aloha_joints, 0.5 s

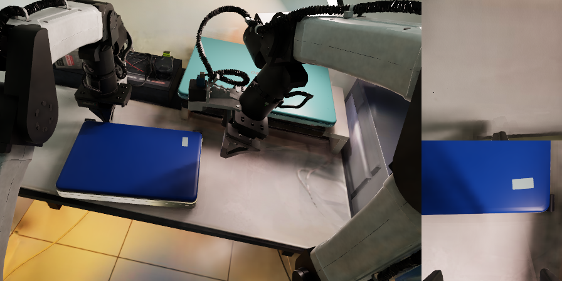R joints 5 89 66 -59 -20 -68, 291 -148 115, 10 35 -93, 96 -27 0, 76. L joints -18 143 126 -76 0 -1, 446 82 25, -5 2 -100, -29 -96 0, 0. Camera -64 5 538, 62 -22 -75, -20 -97 11
[-0.321, 2.490, 2.195, -1.323, 0.003, -0.021, 0.00, 0.086, 1.557, 1.156, -1.034, -0.346, -1.193, 0.81]

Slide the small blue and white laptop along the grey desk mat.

[-0.321, 2.444, 2.109, -1.297, 0.001, -0.028, 0.00, 0.030, 1.514, 1.241, -1.187, -0.347, -1.236, 1.00]
